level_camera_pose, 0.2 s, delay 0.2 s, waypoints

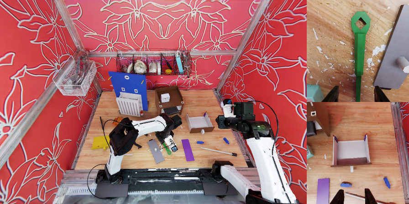R 369 594 384, -1 76 65, 100 -1 2, 29. L 63 796 362, -1 100 7, -85 3 -52, 46. Camera 862, -1 75 66, 100 1 0
R592648346499576565600499502029 L516699340499600507415503448046

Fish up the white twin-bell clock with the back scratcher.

R592648346500576565600500501030 L515699339498600505414500448047
